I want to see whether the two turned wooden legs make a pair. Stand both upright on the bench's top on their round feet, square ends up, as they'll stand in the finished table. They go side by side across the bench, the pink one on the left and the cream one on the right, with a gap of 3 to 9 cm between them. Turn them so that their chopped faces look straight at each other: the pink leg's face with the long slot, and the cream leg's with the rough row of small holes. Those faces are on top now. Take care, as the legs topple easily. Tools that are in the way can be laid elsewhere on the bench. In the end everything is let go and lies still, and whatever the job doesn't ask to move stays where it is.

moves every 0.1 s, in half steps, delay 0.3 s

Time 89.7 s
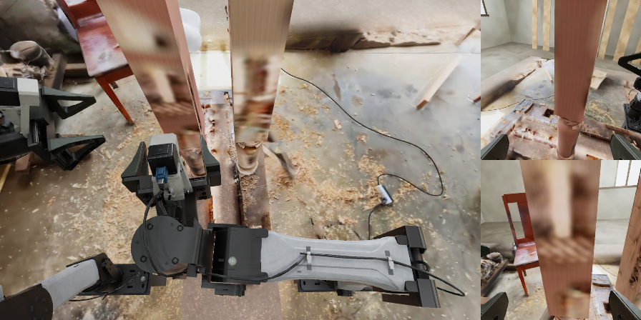C565 R476600304481500598598504519091 L439601319592511538538498408092

R514486489503498488500
R512486493504498490500
R512484493504498490500
R512484493504498490500
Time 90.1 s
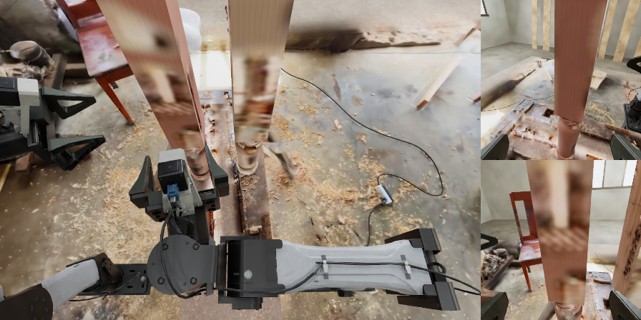C565 R477600301478501598598503522091 L439601319592511538538498408092

R512484493504500492500
R512484493504500492500
R512484493504500490500
R512484493504498490500
R512484493504498492500
R512484493504498492500
R512482493504500490500
R512482493504500492500
R512482493504500492500
R510482494504498492500
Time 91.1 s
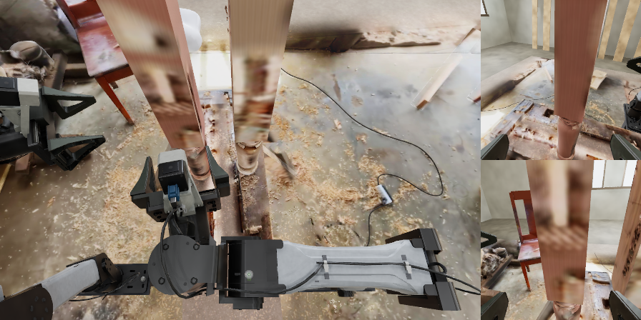C565 R477601301478501598598502522091 L439601319592511538538498408092

R510482494504498492500
R510482494504498492500
R512482493504500492500
R512482493504500492500
R510484494504500492500
R508486496504500490500
R508486496504500490500
R508486496504500490500
R508486496504500490500
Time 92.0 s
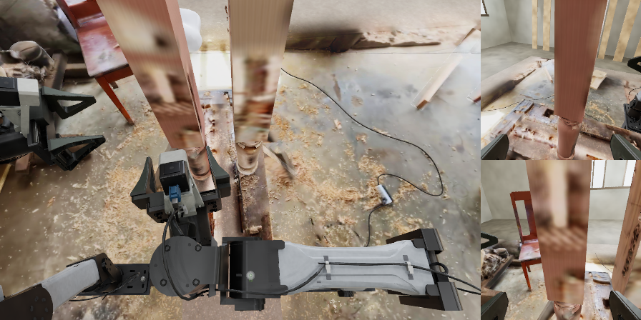C565 R478600300478501597597503522091 L439601319592511538538498408092

done
